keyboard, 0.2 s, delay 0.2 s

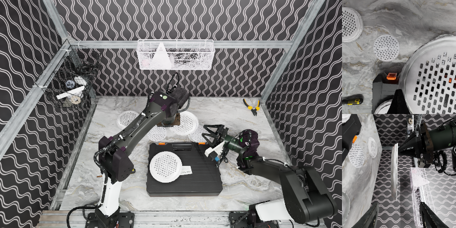R 158 669 450, -86 1 51, 0 -100 1, 62. L -15 666 497, -4 92 38, 100 2 4, 2. Camera 879, 0 77 64, 100 0 0

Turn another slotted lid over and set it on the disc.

L> r1 x2
